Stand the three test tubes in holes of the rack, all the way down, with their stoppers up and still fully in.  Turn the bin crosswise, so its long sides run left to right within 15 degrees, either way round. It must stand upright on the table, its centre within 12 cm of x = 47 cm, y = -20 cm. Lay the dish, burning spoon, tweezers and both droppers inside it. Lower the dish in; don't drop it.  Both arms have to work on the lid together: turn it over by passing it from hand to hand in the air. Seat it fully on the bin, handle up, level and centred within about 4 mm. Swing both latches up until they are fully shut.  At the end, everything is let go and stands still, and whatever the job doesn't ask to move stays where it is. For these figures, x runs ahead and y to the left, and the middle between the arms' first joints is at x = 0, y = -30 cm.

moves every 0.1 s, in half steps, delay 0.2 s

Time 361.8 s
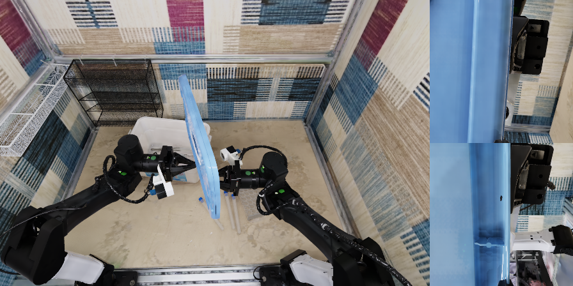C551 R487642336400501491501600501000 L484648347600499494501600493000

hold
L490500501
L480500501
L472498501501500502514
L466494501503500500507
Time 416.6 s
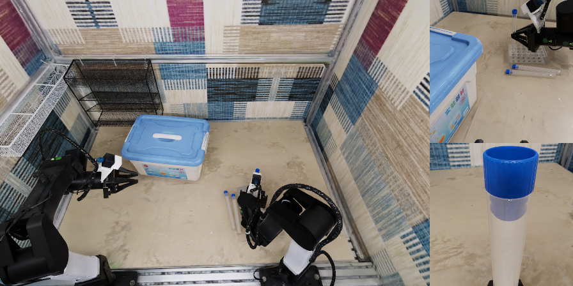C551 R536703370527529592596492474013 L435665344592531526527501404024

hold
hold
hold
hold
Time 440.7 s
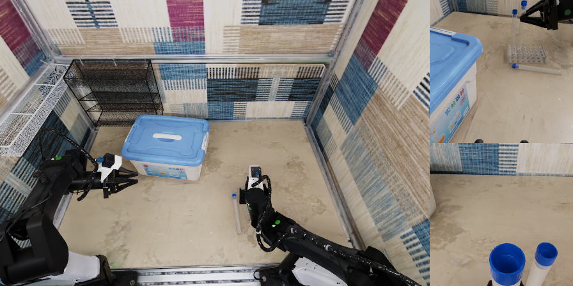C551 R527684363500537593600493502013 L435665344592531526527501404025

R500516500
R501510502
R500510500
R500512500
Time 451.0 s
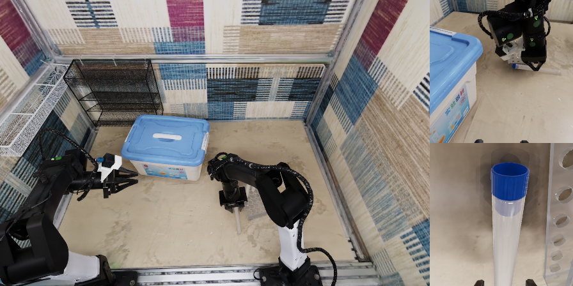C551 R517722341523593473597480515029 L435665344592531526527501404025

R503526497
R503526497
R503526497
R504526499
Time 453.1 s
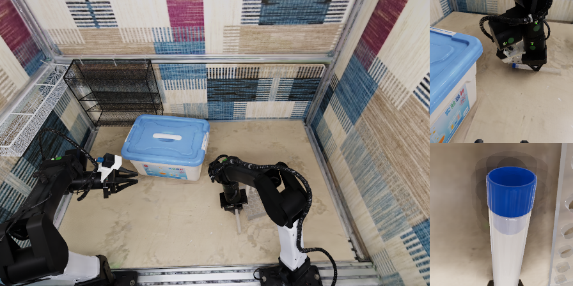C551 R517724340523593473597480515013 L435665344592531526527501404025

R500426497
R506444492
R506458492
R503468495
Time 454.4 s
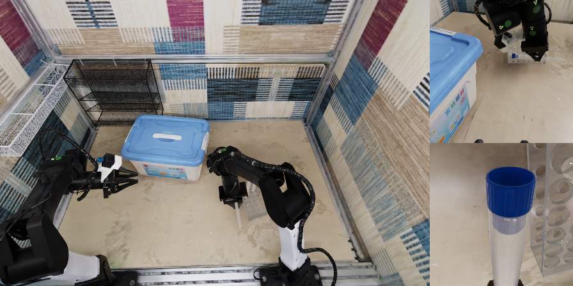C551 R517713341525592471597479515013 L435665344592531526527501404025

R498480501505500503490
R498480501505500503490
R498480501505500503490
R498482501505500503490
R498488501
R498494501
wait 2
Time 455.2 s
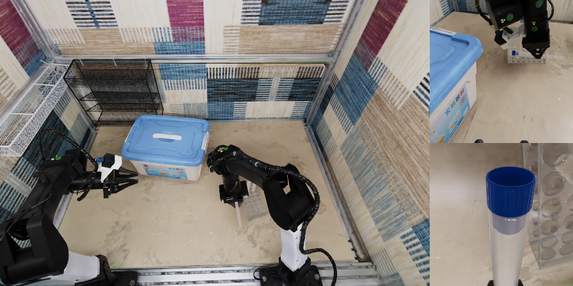C551 R517711341523593472597480515013 L435665344592531526527501404025

R498490501508502501490
R497482503517504501490
R500456506538508504490
R501438507556512504490
R504426510575516504490
R504422520586522504490
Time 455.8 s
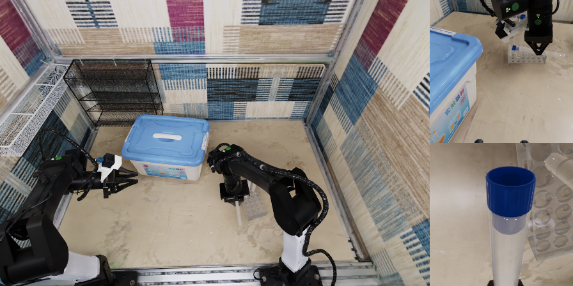C551 R517706341521596481598481511013 L435665344592531526527501404025

R512436529591524500490
R516446539594528498490
R524460546595528494490
R528466553598530494490
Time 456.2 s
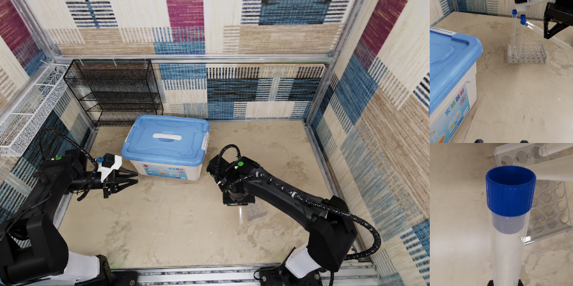C551 R518692341518597518598482500013 L435665344592531526527501404025

R532464555601530494490
R532458557605528496490
R530452556606526497490
R530448553606526497490
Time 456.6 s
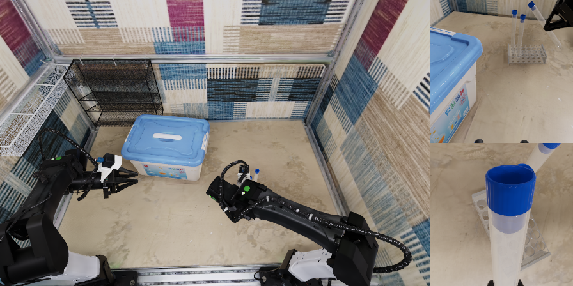C551 R523689343525584548597479487013 L435665344592531526527501404025

R532460549596524501490
R534474545589522502490
R536494541572518503490
R533506538561514503490
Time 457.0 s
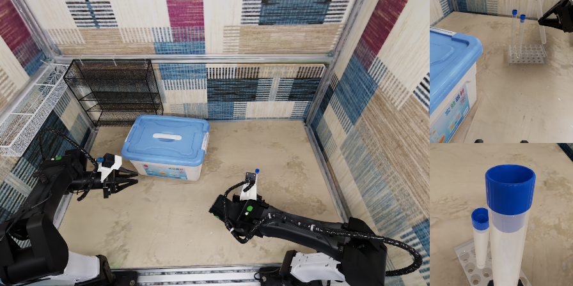C551 R529686349534556576594481472013 L435665344592531526527501404025

R519502534546512507490
R507498526538510510490
R494486521529508512490
R496492514524508509490
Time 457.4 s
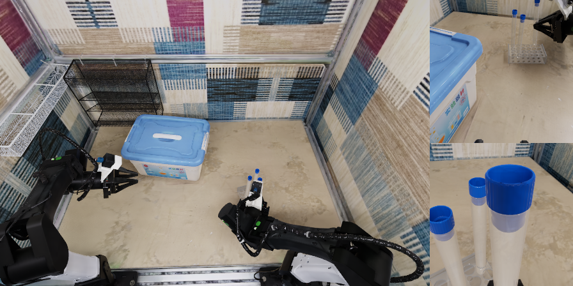C551 R536691353538535586593485465013 L435665344592531526527501404025

R502492509518508505490
R507492505515508505490
R508490503514508504490
R510490502511508504490
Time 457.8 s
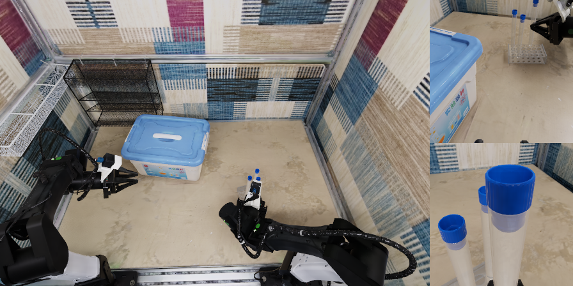C551 R535691355536531588593490465013 L435665344592531526527501404025

R513492502511510504490
R511494501511510504490
R511492501511510504490
R510492502510508502490
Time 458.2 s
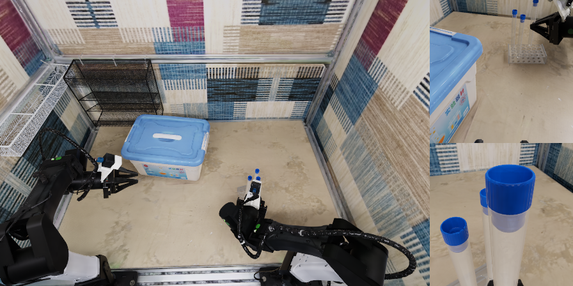C551 R534691355536530588593490465013 L435665344592531526527501404025

R510494502510508502490
R510494502510508502490
R510494502511508504490
R508494501511508504490
R508494501511508504490
R510494499510508502490
R511494501510508502490
R511494501510508502490
R510494499510508502490
R510494499510508502490
R510494499510508502490
R510494499510508502490
R511494501510508502490
R511494501510508502490
R510494499510508502490
R510494499511508504490
R511494501511508504490
R511494501510508502490
R508494501510508502490
R508494501511508504490
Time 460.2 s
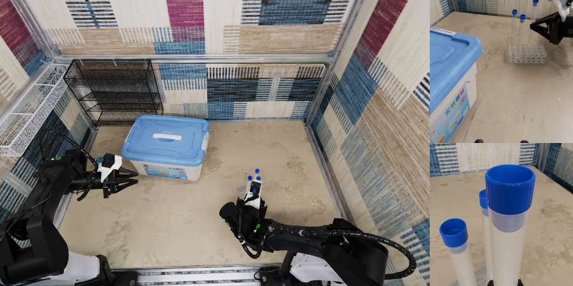C551 R535691355536530588593490465013 L435665344592531526527501404025

R508494501511508504490
R511496501511510504490
R513498499510510502490
R514500501510510502490
R514502501508510503490
R514502501508510503490
R513502499510510502490
R511500501510508502490
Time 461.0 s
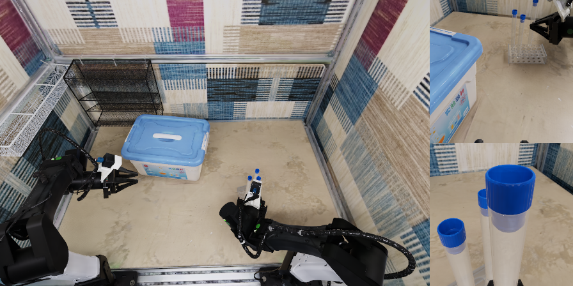C551 R535691355537530588593490464013 L435665344592531526527501404025

R511500501510508502490
R511498501510508505490
R510496499510508505490
R510496499510508505490
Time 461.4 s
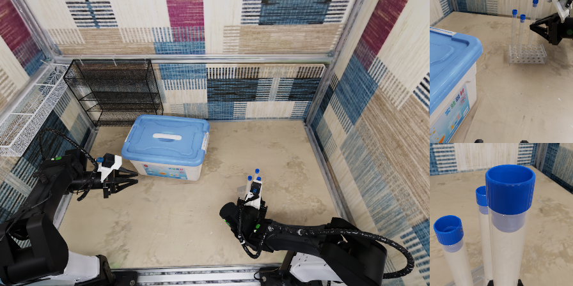C551 R535691355537530588593490464013 L435665344592531526527501404025

R510496499511508504490
R510496499510508502490
R510496499510508502490
R510496499510508502490
R510496499510508502490
R510496499510508502490
R510496499511508504490
R510496499510508502490
R508496501508508503490
R506494500508506503490
R504496502507506505490
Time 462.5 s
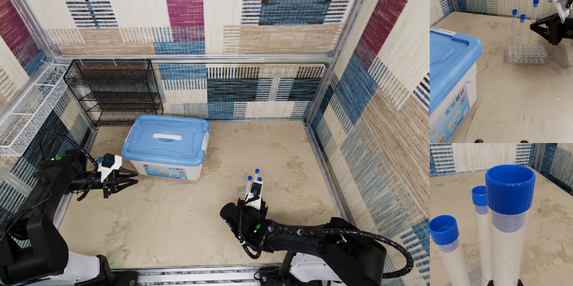C551 R536691355538529588592490463013 L435665344592531526527501404025

R504496502507506505490
R504496502507506505490
R504496502508506503490
R504496502507506502490
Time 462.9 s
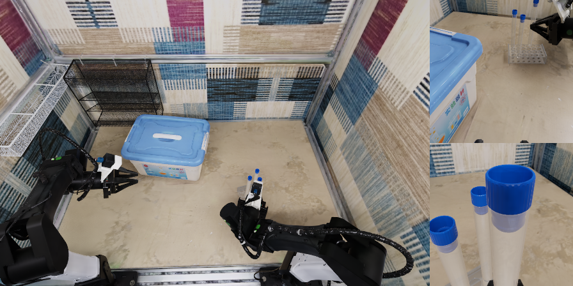C551 R536691355538529588592490463013 L435665344592531526527501404025

R504494502507504505490
R504492502507504505490
R501494502507504505490
R501498502507504505490
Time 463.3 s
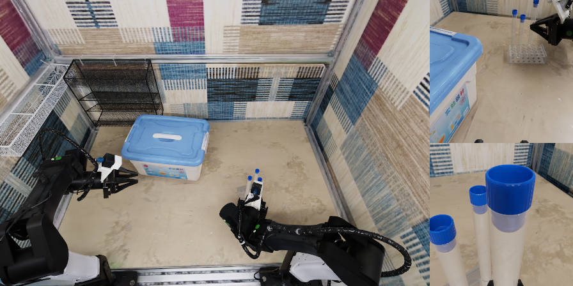C551 R536692355539528588592490462013 L435665344592531526527501404025

R498500501507502505490
R498506501507502505490
R501510502507502505490
R503514500505502503490
R501514502505502503490
R500512500505502503490
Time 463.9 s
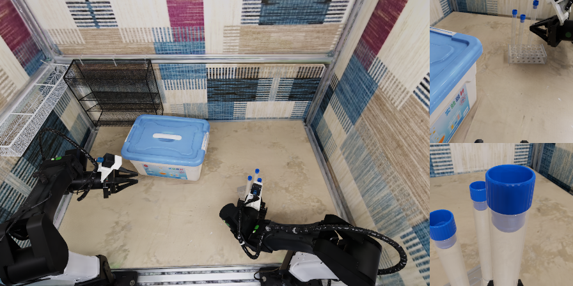C551 R536693355539528588592491462013 L435665344592531526527501404025

R501514502505502503490
R501508502505502503490
R501510502505502503490
R501510502505502503490
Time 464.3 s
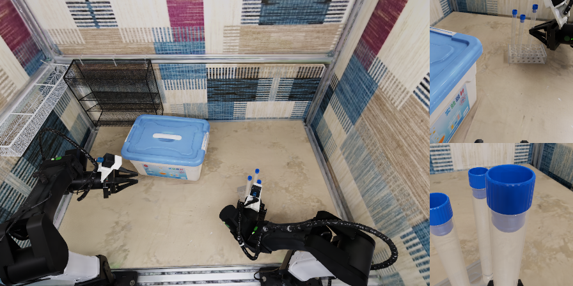C551 R536696355539528588592491462013 L435665344592531526527501404025

R503508500505502503490
R503508500505504503490
R503510500505504503490
R503508500
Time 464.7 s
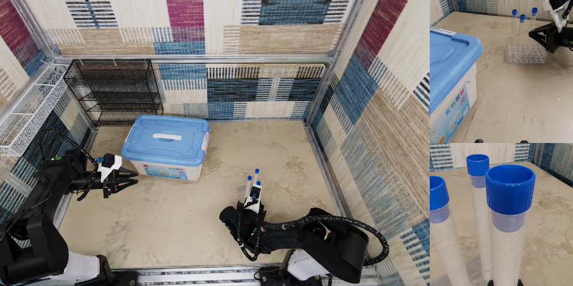C551 R536698355539528588592491462013 L435665344592531526527501404025

R503508500505502503490
R503510500505502506490
R504508499505502506490
R503508500505502503490
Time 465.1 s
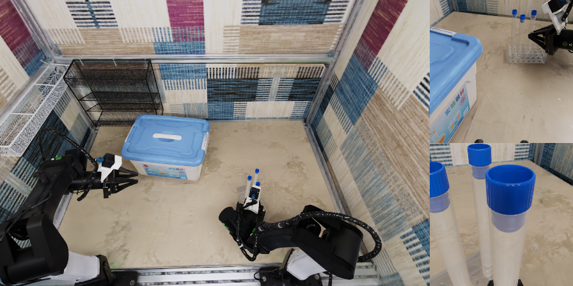C551 R536700355539528588592490462013 L435665344592531526527501404025

R503508500507502505490
R503506500505502503490
R503504500
R502504499
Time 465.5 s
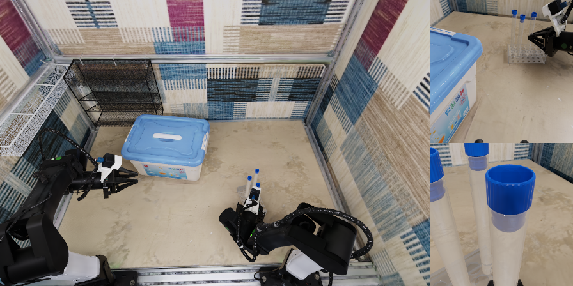C551 R536701355540527588592492461013 L435665344592531526527501404025

R502504499
R502504499
R502504499
R502504499
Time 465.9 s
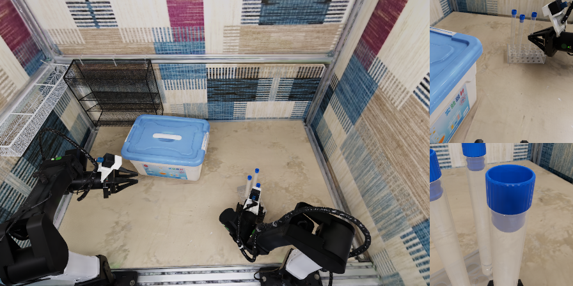C551 R536701355540527588592492461013 L435665344592531526527501404025

R502504499
R502504499
R502504499
hold
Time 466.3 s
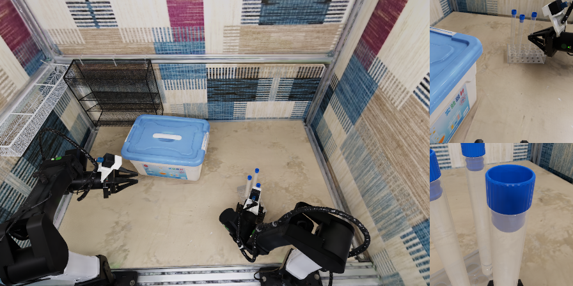C551 R536701355540526588592493461013 L435665344592531526527501404025

R502504499
R502504499
hold
hold
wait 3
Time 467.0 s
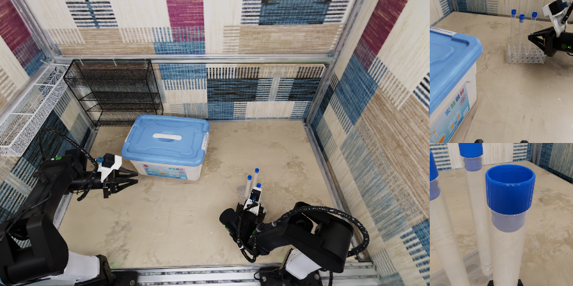C551 R536701355540526588592494460013 L435665344592531526527501404025

R500502500497500500523
R500502500497500500523
R500502500497500500519
hold
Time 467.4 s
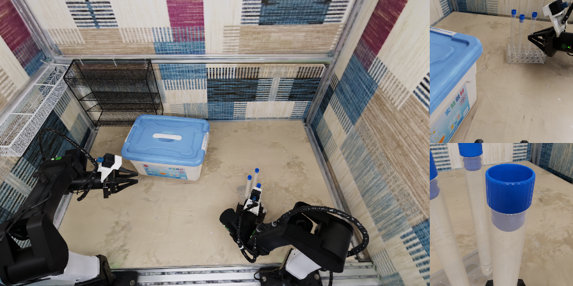C551 R536701355540526588592493460025 L435665344592531526527501404025

R497498503
R497498503
R495496504
R495496504
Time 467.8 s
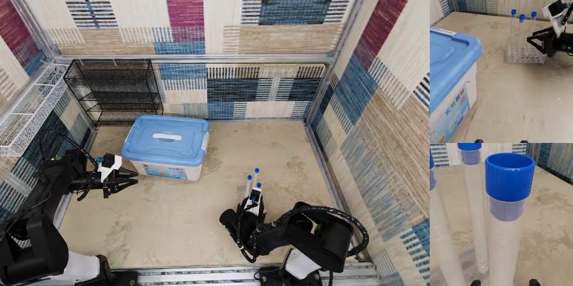C551 R537702355541526588591491461034 L435665344592531526527501404025

R491492492
R487488482
R480468465494500508500
R475448453488502513500
R485426447479500513500
R504422441470494508500
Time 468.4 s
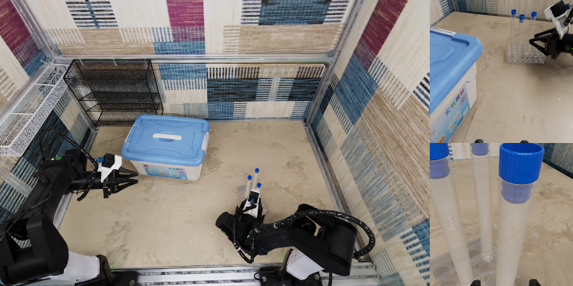C551 R533701352538530588593492463034 L435665344592531526527501404025

R515424442466490503500
R518428450469488501500
R518454463473490494500
R515472471476492491500
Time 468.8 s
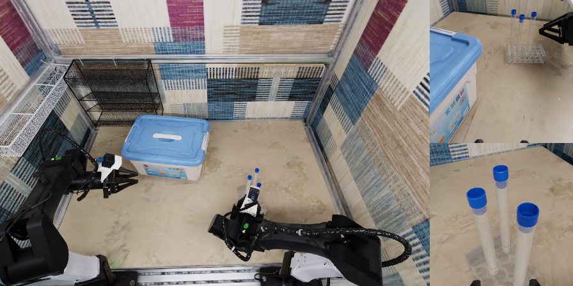C551 R529688346530541586595499468034 L435665344592531526527501404025

R510480481483494496500
R504480486490496501500
R502482490494498502500
R498482494
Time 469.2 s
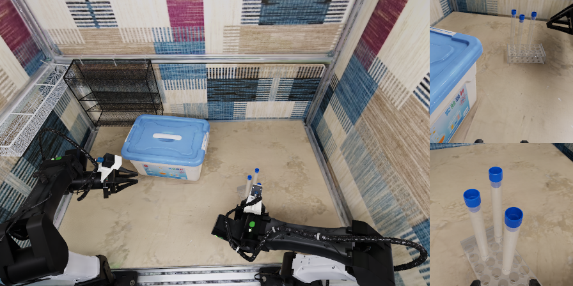C551 R530685342528549583596492472034 L435665344592531526527501404025

R497482497
R497484497
R496484498501500507500
R496482498501500507500
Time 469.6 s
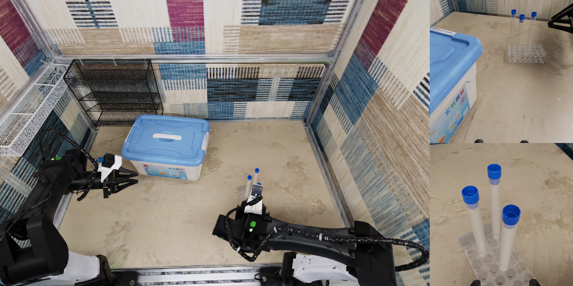C551 R530685342528550582596491473034 L435665344592531526527501404025

R496482498501500507500
R496482498501500507500
R496482498501500507500
R496482498501500507500
R497484500
R499492498
hold
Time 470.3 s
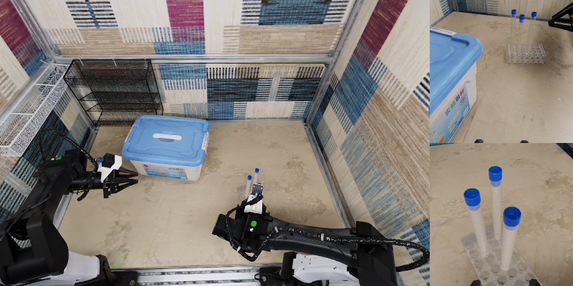C551 R530684342527551582596492473034 L435665344592531526527501404025

hold
hold
hold
hold
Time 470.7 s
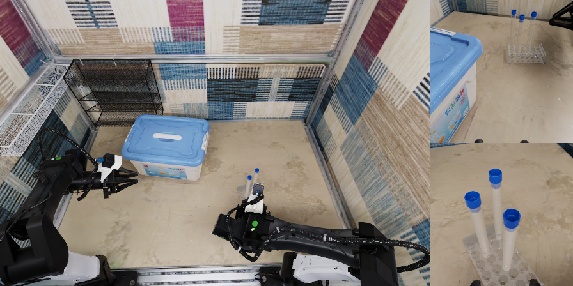C551 R530683341527551582596494473034 L435665344592531526527501404025

hold
hold
hold
hold
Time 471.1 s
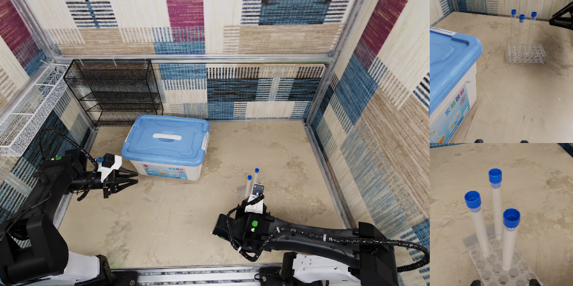C551 R530683341526551582596494473034 L435665344592531526527501404025

hold
hold
hold
hold
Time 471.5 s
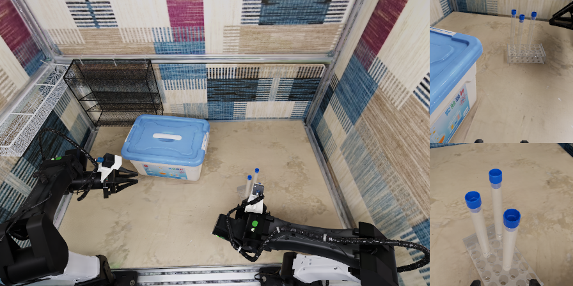C551 R530683341526551582596494473034 L435665344592531526527501404025

hold
hold
hold
hold
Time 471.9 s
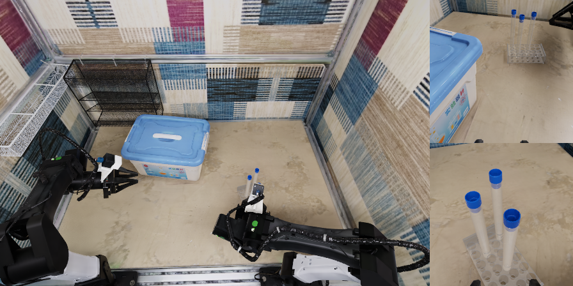C551 R530683341526551582596494473034 L435665344592531526527501404025

done
